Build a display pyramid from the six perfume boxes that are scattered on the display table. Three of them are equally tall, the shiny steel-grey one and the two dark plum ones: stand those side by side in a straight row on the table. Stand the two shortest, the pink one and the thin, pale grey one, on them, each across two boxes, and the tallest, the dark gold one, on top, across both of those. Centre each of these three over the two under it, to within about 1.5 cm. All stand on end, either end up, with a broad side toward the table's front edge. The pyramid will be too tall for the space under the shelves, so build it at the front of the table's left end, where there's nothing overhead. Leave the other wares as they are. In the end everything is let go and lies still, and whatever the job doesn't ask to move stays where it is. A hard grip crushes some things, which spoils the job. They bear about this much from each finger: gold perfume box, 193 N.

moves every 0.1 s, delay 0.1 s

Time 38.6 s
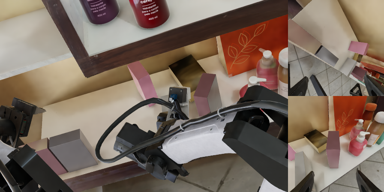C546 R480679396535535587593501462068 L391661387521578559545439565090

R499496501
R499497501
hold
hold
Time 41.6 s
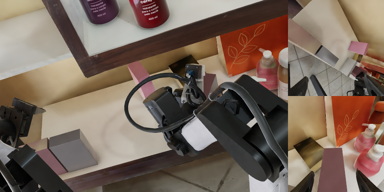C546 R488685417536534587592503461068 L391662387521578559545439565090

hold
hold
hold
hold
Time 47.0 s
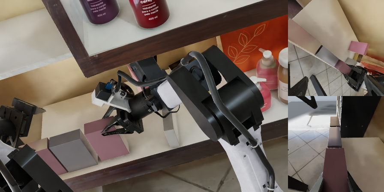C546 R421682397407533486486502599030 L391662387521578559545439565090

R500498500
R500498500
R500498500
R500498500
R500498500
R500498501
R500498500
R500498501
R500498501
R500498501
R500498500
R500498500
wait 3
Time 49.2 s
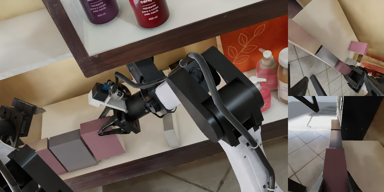C546 R419681396406531486485499599030 L391662387521578559545439565091

R498515503498500498490
R500517501497501497490
R500517501496501496490
R500517501496501496490
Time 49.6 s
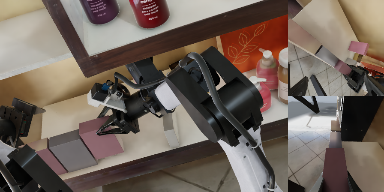C546 R419680396406531486485498599030 L391662387521578559545439565091

R500517501496501496490
R500516502497501497490
R500516502497501497490
R500514502497501497490
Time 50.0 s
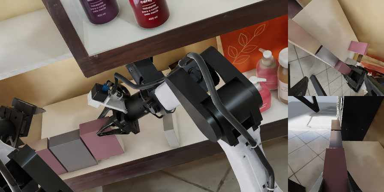C546 R419682396406531486485499599030 L391662387521578559545439565091

R500509501
R500504501
hold
hold
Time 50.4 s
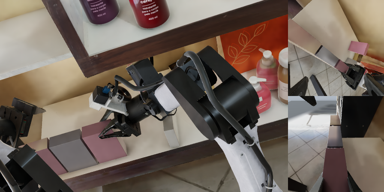C546 R419685397407533486486501599030 L391662387521578559545439565091

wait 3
R500499500500500500534
R500500500500500500534
R500499500500500500527
hold
hold
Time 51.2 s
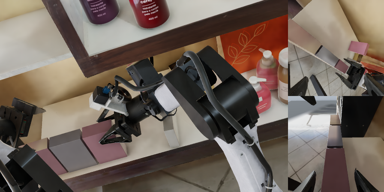C546 R419685397407533486486501599062 L391662387521578559545439565091

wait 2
R510492501504498502500 L505499505504507497500
R520485502508497504500 L510498510508514495500
R532473509513496506500 L516496518516522491500
R542461519517498507500 L519491524524528488500
R556470516521501506500 L523487530531531487500
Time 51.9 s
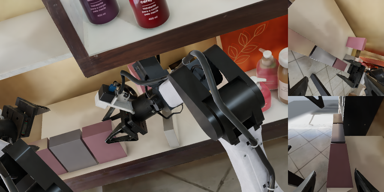C546 R425683396407534484484502599063 L394663389533573560549433555091

R563480511525504505500 L524484534537533486500
R571490503526508504500 L522482538542530488500
R574499497523510501500 L518482541545526490500
R574503497521514499500 L518488542544523497500
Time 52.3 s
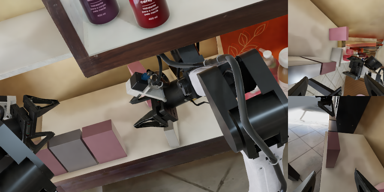C546 R446677400406533498492484598063 L400665398562548562547414520091

R573502499522517497500 L516495542542520503500
R574504499520521495500 L517509540540518511500
R576505499518525493500 L518521536536517515500
R568505497515524494500 L522532533532517519500
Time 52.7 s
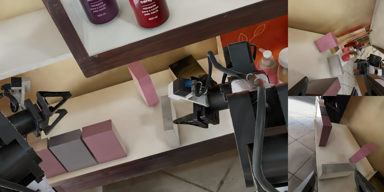C546 R471677399409534526514466593063 L405668411574528562553420473091

R560505496512523494500 L523541534530518522500
R543505495508517496500 L525539542530519525500
R531504494505512498500 L525538549531521528500
R518505495502507499500 L532541541527522527500
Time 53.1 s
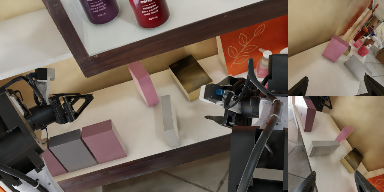C546 R490677399420533551534454582063 L411680425578526557562454436091

R510505495501504499500 L535542535526522527500
R503501499501501499500 L536536521520520521500
R501497502 L534530511514518516500
R501497502 L524520506509513510500
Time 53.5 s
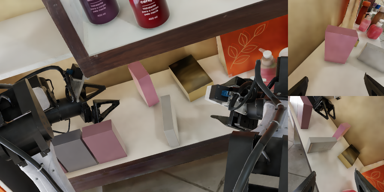C546 R492676398423533554537453580063 L423693434583534545552485416091

R502498502 L517513504506510507500
R502497502 L504495506508505503500
R502497502 L495480509511502501500
R502498502 L495480508509501500500
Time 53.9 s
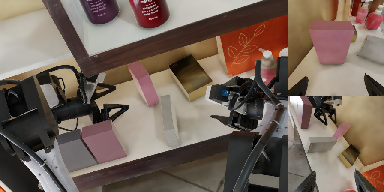C546 R492676398423533554537453580063 L428696434584537540545494411091

R502498502 L497481507507501499500
R502498502 L498481506506501499500
R502498502 L498481506506501499500
R502498502 L498482506506501499500
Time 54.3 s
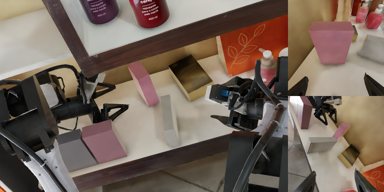C546 R492676398423533554537454581063 L428696434584537540545496411091

R502498502 L498482506506501498500
R502499502 L499484504504501498500
L500488502503501498500
L501493501
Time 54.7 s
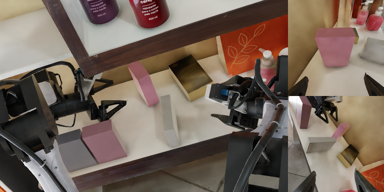C546 R493676399423533555537453580063 L427692436584535541544500410091

L501498499
hold
hold
hold
